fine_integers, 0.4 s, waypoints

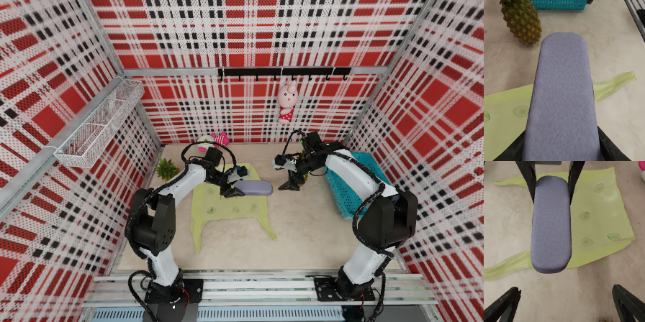R 363 -98 188, 4 70 -71, 100 -1 5, 94. L 346 59 137, -1 -78 -62, -100 0 2, 61. Camera -53 57 795, 64 0 -77, -1 -100 -1
36279,-9781,18792,-17763,-17862,-7753,9393,34635,5876,13702,16887,-16728,7910,6055

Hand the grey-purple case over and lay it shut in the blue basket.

34986,-9873,18566,-17748,-17491,-7045,9460,34633,5878,13686,16899,-16725,7926,1979
